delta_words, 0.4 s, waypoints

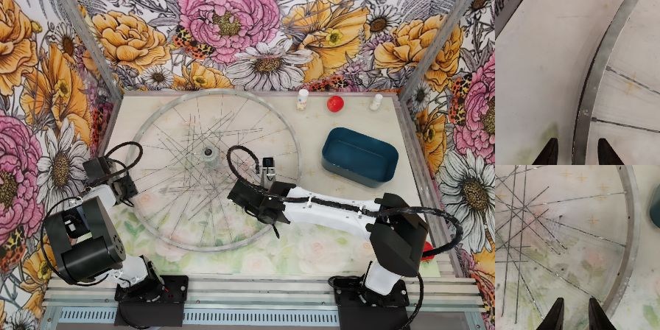R 61 806 380, 10 77 63, 99 -10 -3, 24. L -404 891 430, -12 86 50, 90 -12 43, 36. Camera 928, 0 86 51, 100 1 0

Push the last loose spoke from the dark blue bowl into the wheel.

R right 68 up 18 away 3 tipaway 1 ccw 1 tipleft 2 open 12 L left 1 up 56 near 4 tipnear 2 cw 2 open 10
